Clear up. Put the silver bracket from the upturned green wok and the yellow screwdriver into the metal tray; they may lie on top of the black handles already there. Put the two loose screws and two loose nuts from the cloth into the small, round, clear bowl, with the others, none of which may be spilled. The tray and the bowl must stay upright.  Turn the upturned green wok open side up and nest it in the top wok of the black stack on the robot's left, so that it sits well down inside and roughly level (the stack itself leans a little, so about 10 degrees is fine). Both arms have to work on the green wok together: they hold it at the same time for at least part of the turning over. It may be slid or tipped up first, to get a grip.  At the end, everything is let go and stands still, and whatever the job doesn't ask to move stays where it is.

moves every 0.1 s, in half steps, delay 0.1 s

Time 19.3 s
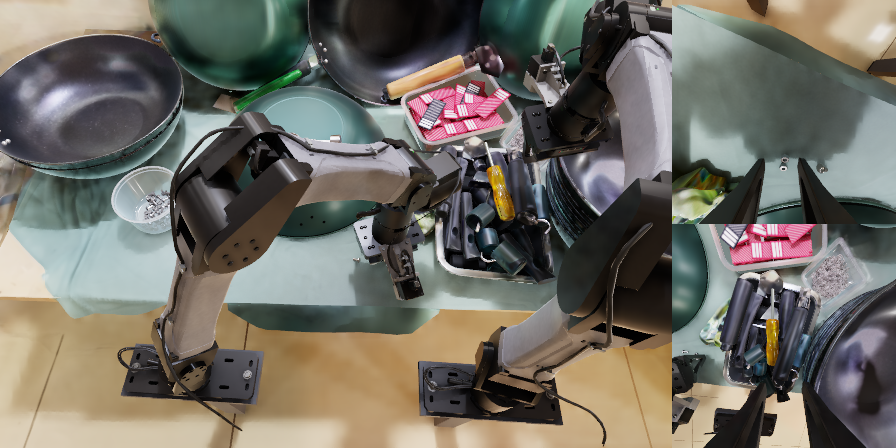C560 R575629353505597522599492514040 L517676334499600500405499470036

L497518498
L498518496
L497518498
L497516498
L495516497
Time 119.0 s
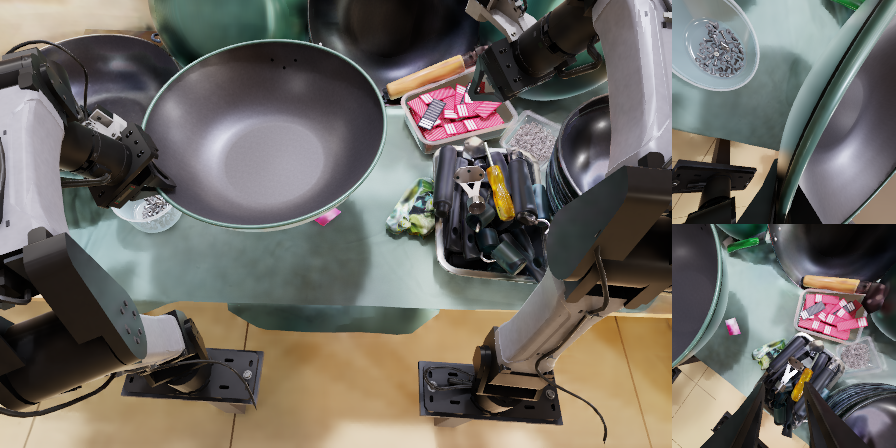C560 R551610367473589537585504553043 L436630343536589528573454551004

R523490440498508480500 L527460529533482480496
R522492446497508482500 L525458537535484483496
R517498454495506485500 L522460545537490484496
R515504462491506488500 L522458550539488485496
R513506466492504491500 L527456550540488486496
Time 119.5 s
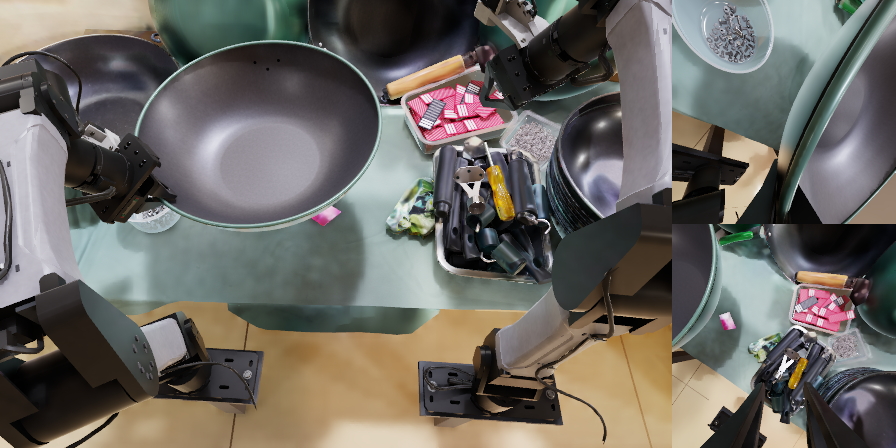C560 R554607362479589540586497551043 L437629338533589531566455561004

R511506469492504491500 L530454552544488488496
R510506471493504492500 L530450556548486489496
R508506470493504492500 L527446562550486490496
R508502474495504493500 L519446571550490490496
R506498482496502495500 L510446579551496492496
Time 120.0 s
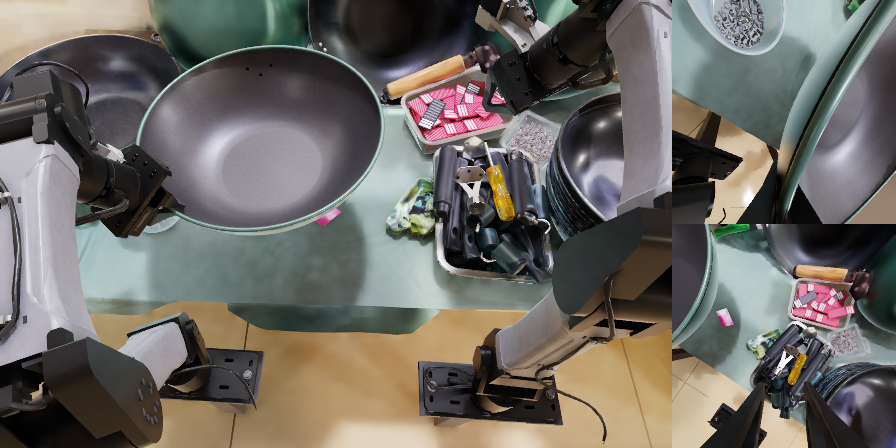C560 R555608360482590539586496550043 L441629333531590532559456568004

R501500491 L505448584551500492496
L505448584551502495496
L505448584553504496496
L505448584553504496496
L505448584553506496496
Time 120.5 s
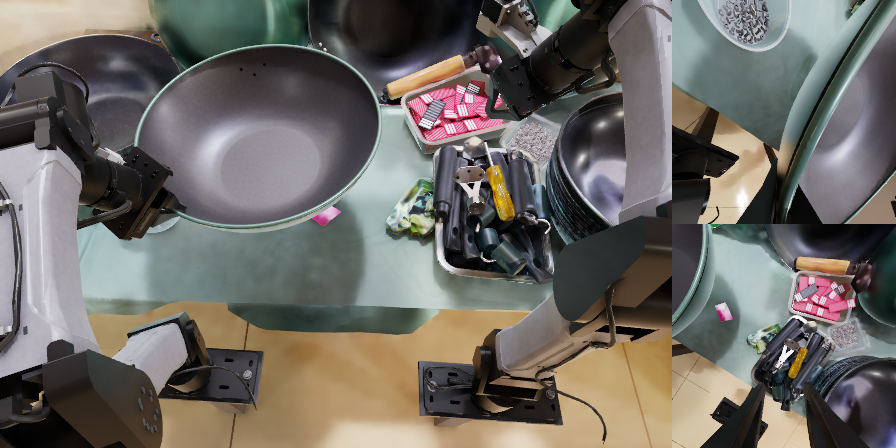C560 R555608357484592537586495550043 L442629333530590533555456571004

L504448585552506498496
L501450586552508498496
L501452582548508497496
L502454577546508496496
L503456571541508496496
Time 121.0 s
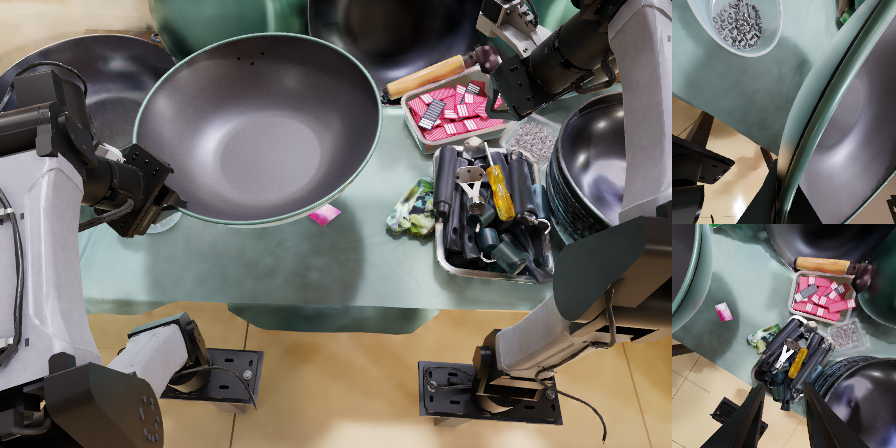C560 R555608357484592537586495550043 L442628335530588537555452569004

L504460565537508496496
L505462559535508495496
L508464551531508495496
L511466545527508493496
L512470539526508492496
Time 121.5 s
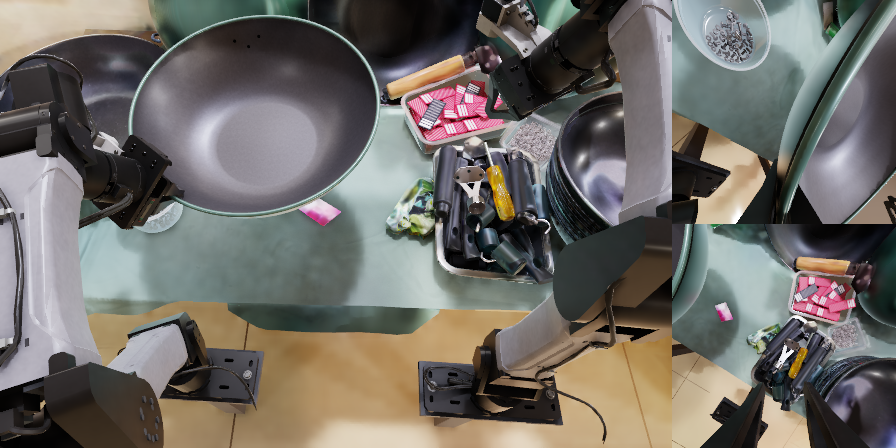C560 R555608357484592537586495550043 L441627339528585544556449565004

L513472533521508491496
L515476527518508489496
L518478522515506490496
L519482515511506488496
L520484509510506487496
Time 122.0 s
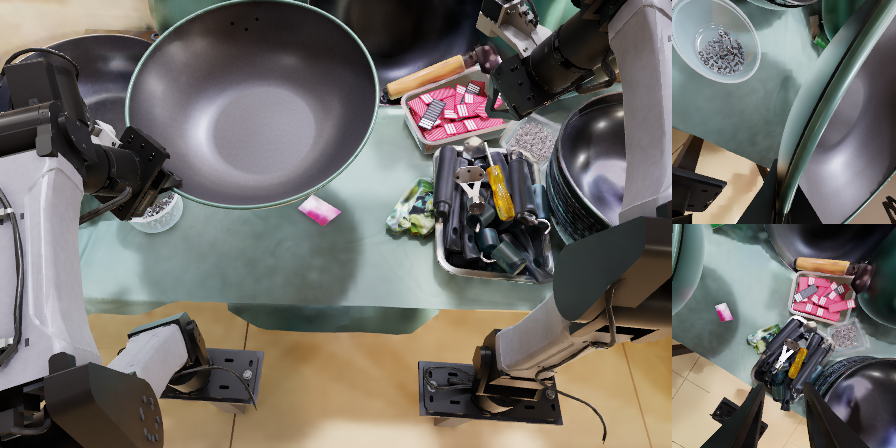C560 R555607357484591537586495550043 L440625342527583549558446561004

L521486508507506488496
L522488506505506487496
L522488506505506487496
L500486504504502489496
L480484502502496489496
L466478499501484487496
L458474492496472484496
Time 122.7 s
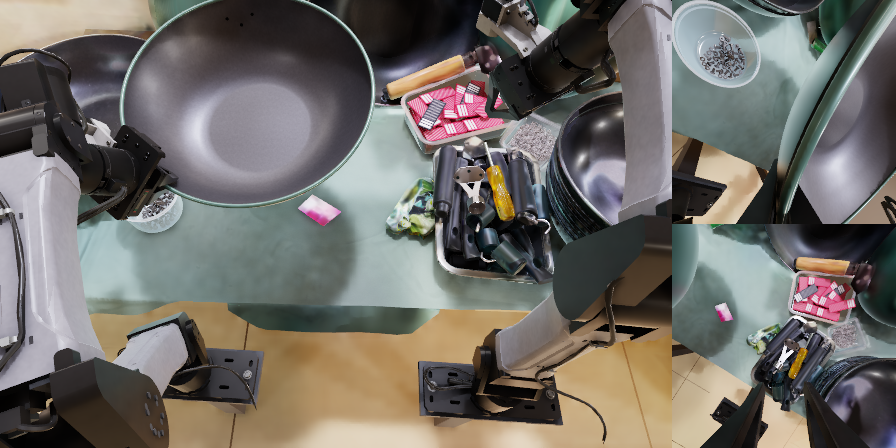C560 R555608357484592537586495550043 L437625343526582551557444561004

L460470489494464483496
L465466489493462480496
L467470493490458481496
L465474493490456481496
L460474502490452485496
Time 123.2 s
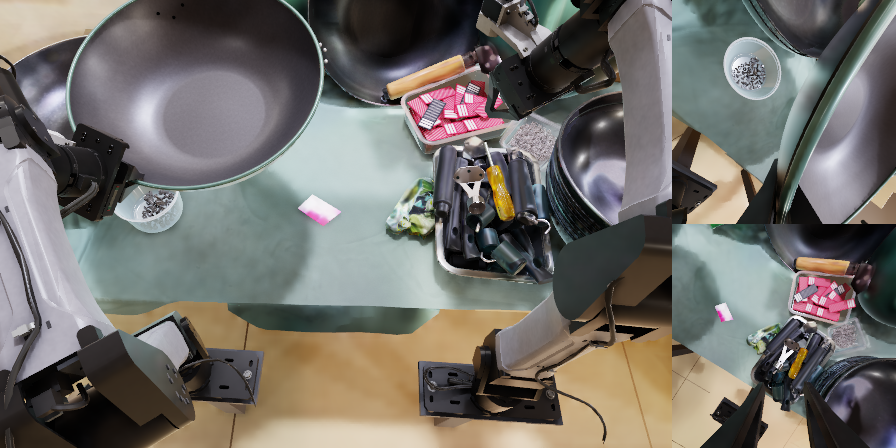C560 R555608357484592537586495550043 L427621341516582555538444573004

L452474507491450488496
L448468518493450492496
L443462527499448495496
L440456539501446498496
L435450548503444502496
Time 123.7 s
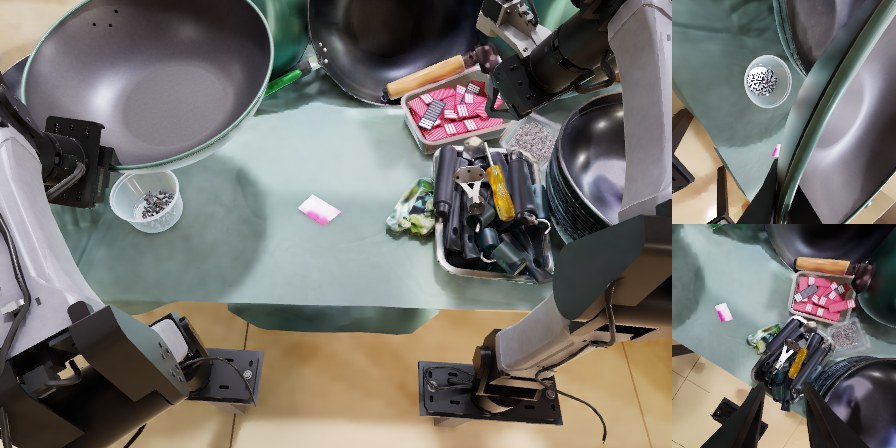C560 R555608357484592537586495550043 L420619343508585553515447583004

L431446559506444506496
L429444567508444509496
L426442575509444512496
L422438580512444516496
L414436584510442519496
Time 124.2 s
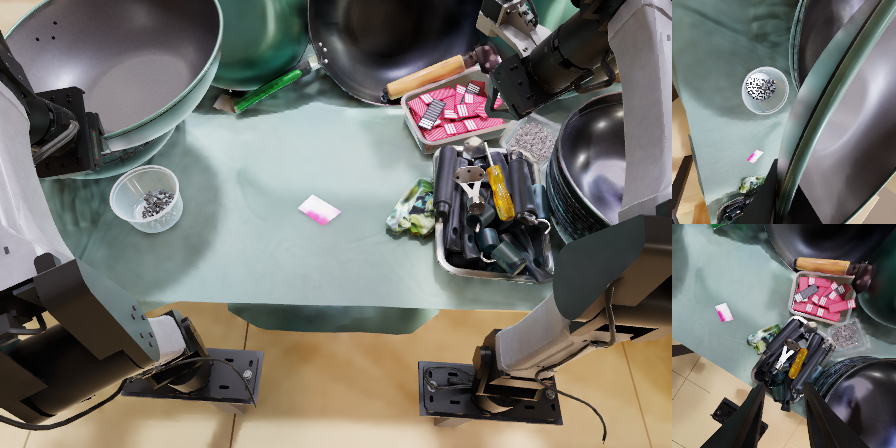C560 R555608357484592537586495550043 L415616350501588548483453587004

L410436584509440524496
L415442564508450530496
L415446555506452534496
L414448545505456535496
L413446547501456538496
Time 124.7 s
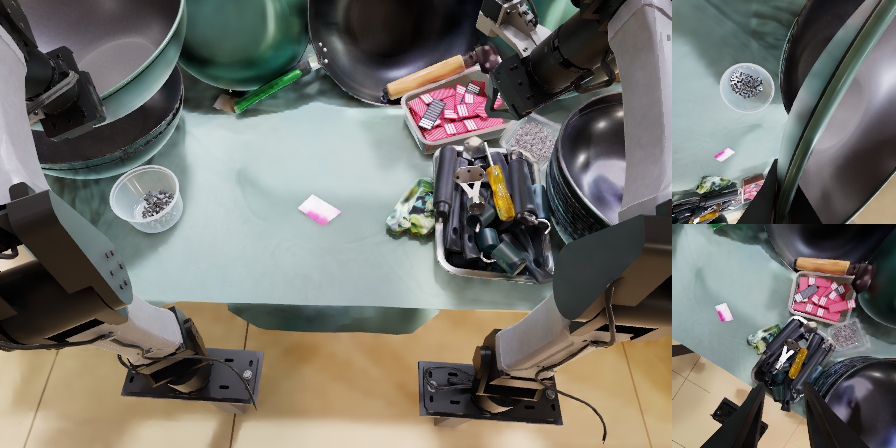C560 R555608357484592537586495550043 L411614363496590544457459580004

L415448534504466541496
L415450527503468543496
L415450520502470545496
L415450523501470547496
L414452522500472548496
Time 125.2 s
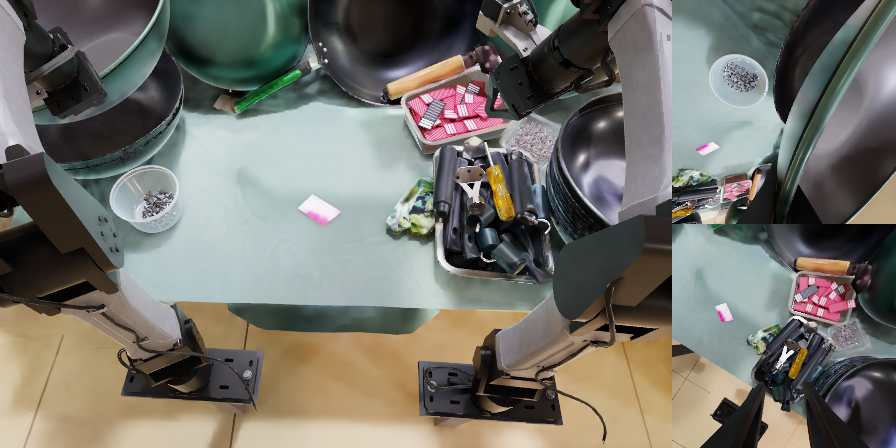C560 R555608357484592537586495550043 L409612369495591541445464575004

L414454517500474548496
L413454514499474550496
L412456512499474550496
L413456507498476552496
L416456502498478552496
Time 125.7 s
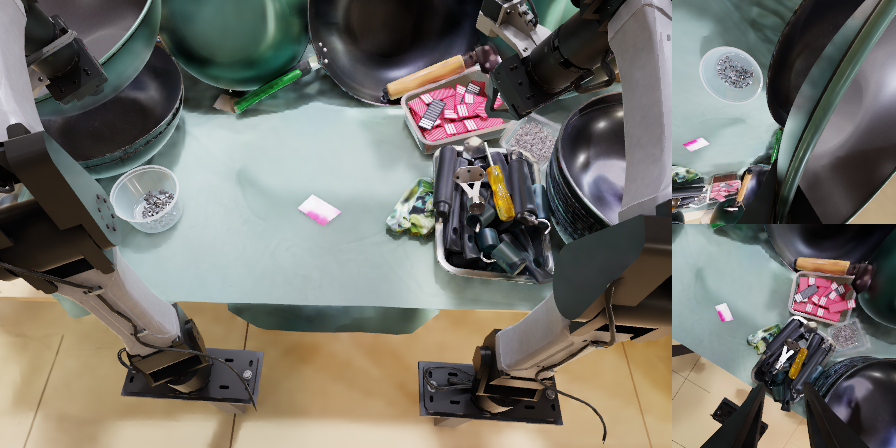C560 R555608357484592537586495550043 L407612374495592539439466572004

L417456496498482555496
L418456494498484555496
L418456494498484555496
L418456494498484555496
L417460496498484555496
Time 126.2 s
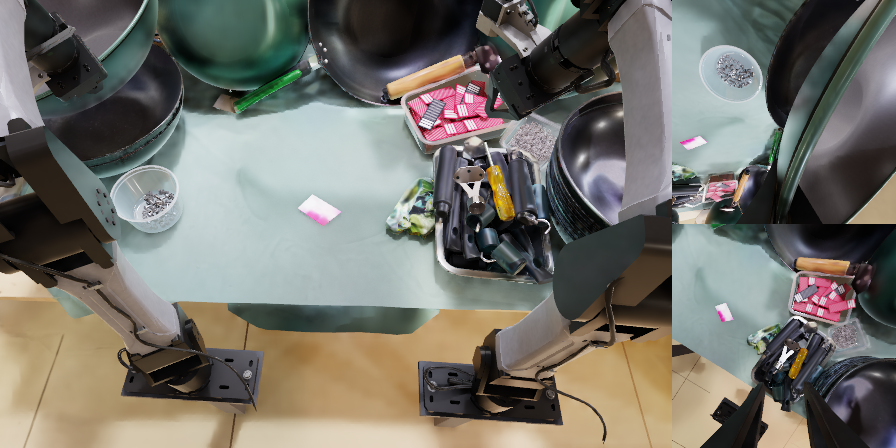C560 R555608358484592537586495550043 L407611374494592539438466571004

L419468497499484550496
L424478495498484547496
L429484496497484542496
L435486497499484538496
L439486497499484534496
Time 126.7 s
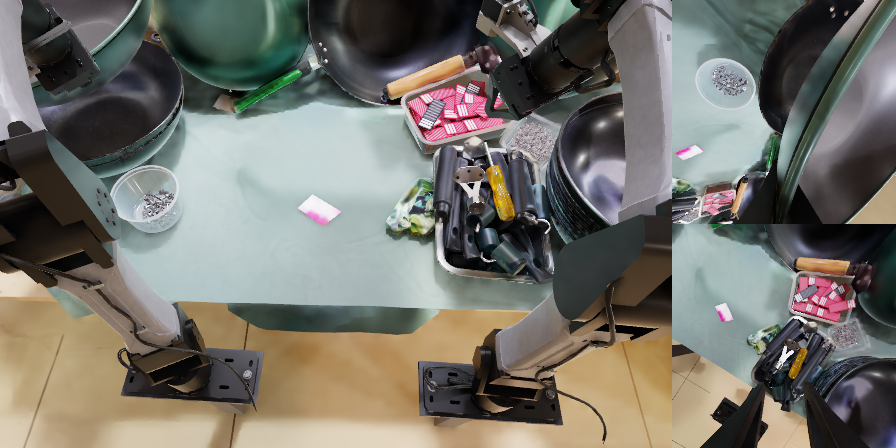C560 R555608358484591537586495550043 L404608374486591539441461571004

L444486500501484531496
L450486503503484527496
L456486505505486524496
L461486508506488522496
L464486510506490517496
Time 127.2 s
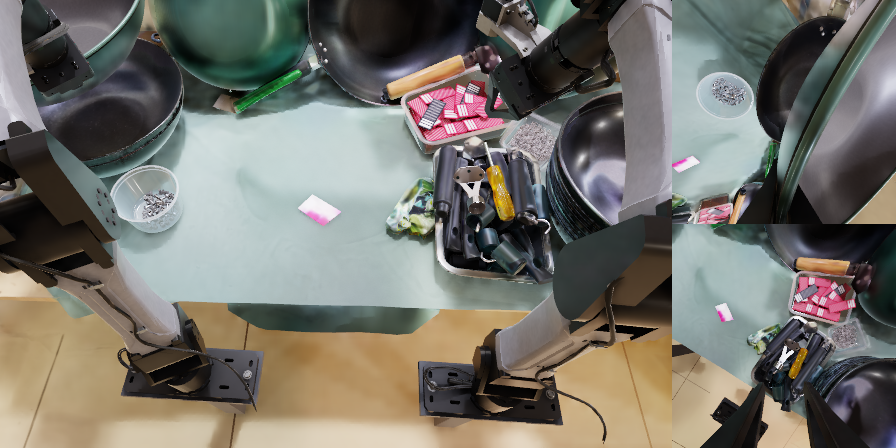C560 R555608358484591537586495550043 L401608373479591536443459571004

L471486511507490516496
L476488514509492512496
L479488516510494510496
L485488519509496508496
L488486521513496505496
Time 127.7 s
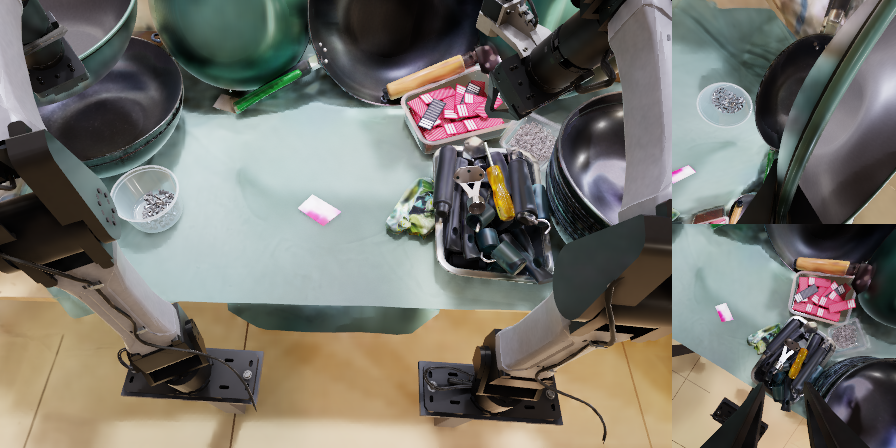C560 R555608358484591537586495550043 L399608371473591533443458571004

L490484522513498505496
L490484522513498505496
L491484523513498505496
L493502528511498504496
L497518533510500503496
L503544543506500501496
L508556551505502499496
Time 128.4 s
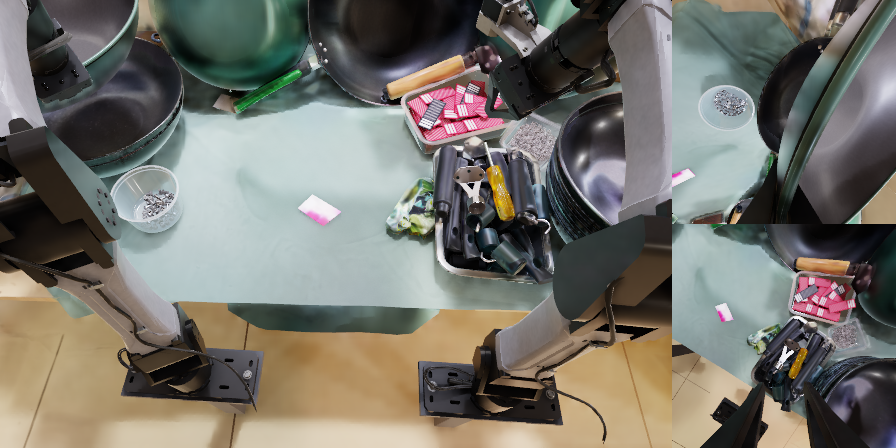C560 R555608358484591537586495550043 L399612371473592529442460571004

L506540554511502502496
L501544558512500503496
L496556562511500502496
L492544558512498503496
L493554549511498502496
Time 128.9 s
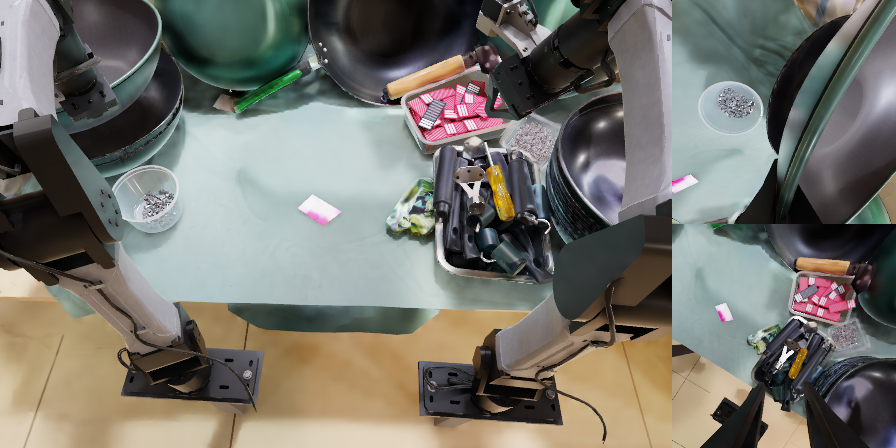C560 R555608358484591537586495550043 L402624373476594525442465574004

L491568543507498500496
L490580541507498500496
L492582534508500502496
L493574533508500502496
L495562532509500501496
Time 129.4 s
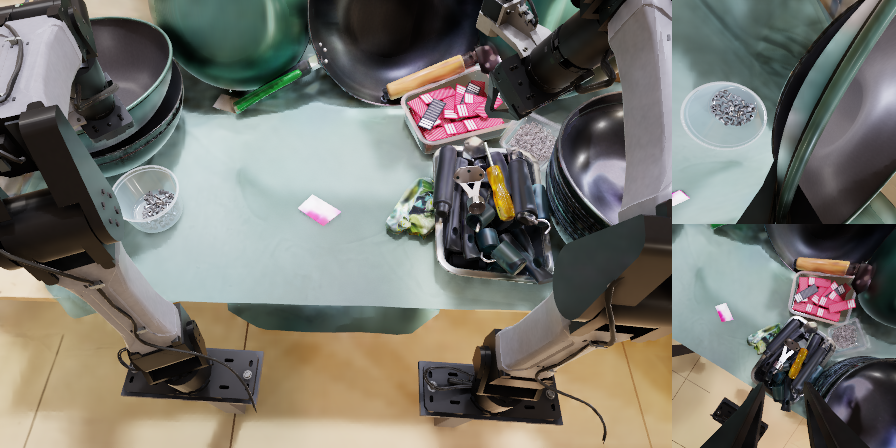C560 R555608358484591537586495550043 L402638374477595523441468574004

L493532535511500502496
L496532523505500499496
L499534513500500496496
L502540508498500496496
L504542505494500494496
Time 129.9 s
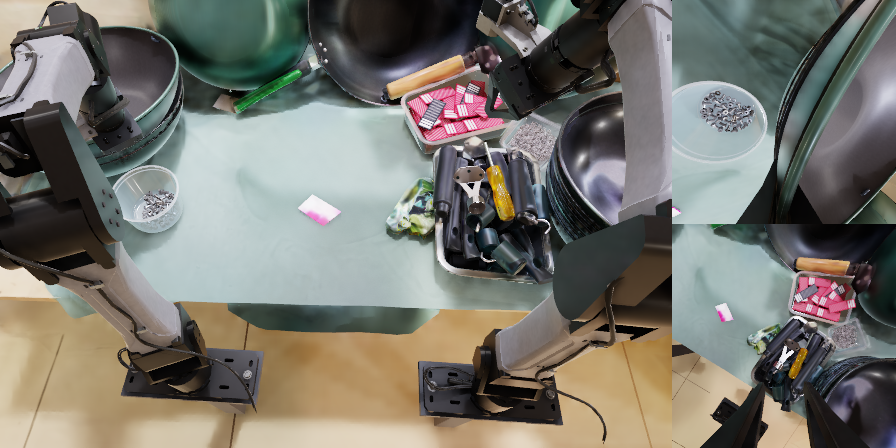C560 R555608358484591537586495550043 L402643375476594525442466574004

L504542500492500493496
L512532491492500493496
L517524482491498492496
L516526484491498492496
L514526483491498492496
L514526483491500492540
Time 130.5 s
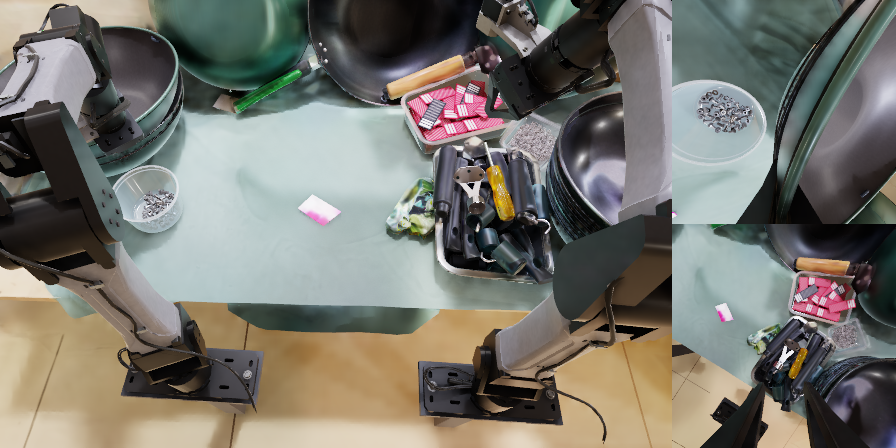C560 R555608358484591537586495550043 L402644375476594525441465573004

L515526481491500492540
L519532474484502491540
L528560459471504483528
L530568455469504482521
L535572447464504479508
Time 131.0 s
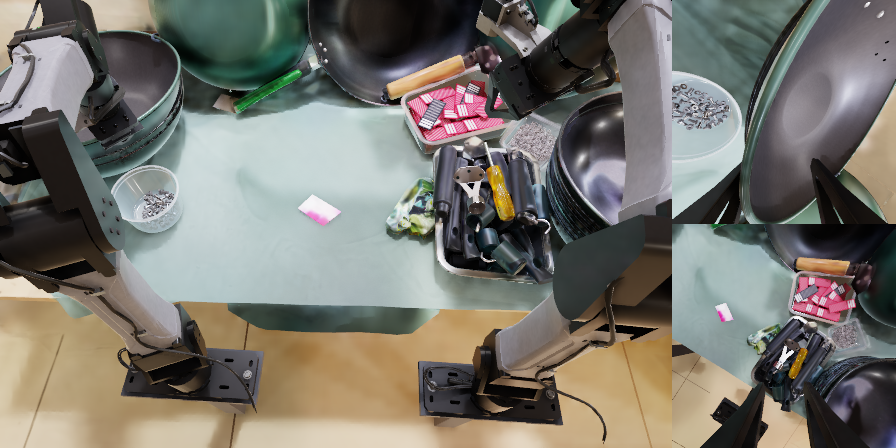C560 R555608358484591537586495550043 L399637381469588537442452566067

L538574439460504477500
L535572439462504478500
L533566438463504481500
L528550440465502484500
L521530448472502488500
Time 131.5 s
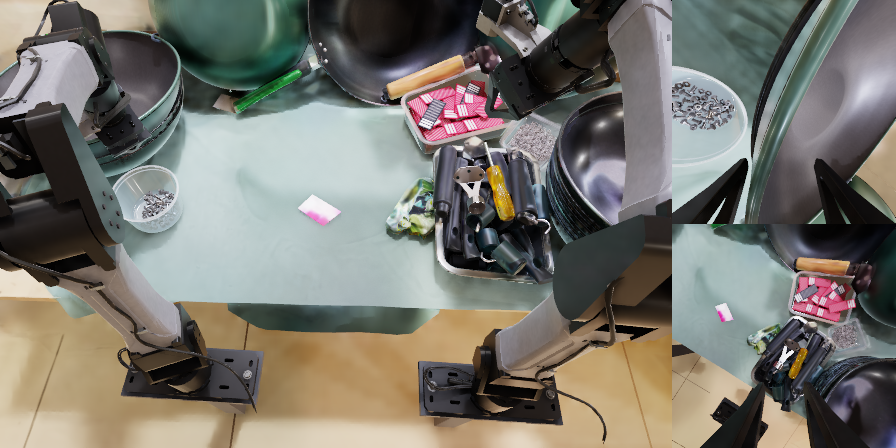C560 R555608358484591537586495550043 L401643380474591533441458569071

L515520453477500491500
L511512460482500494500
L509510468486500496500
L505506475489500498500
L503504483492500498500
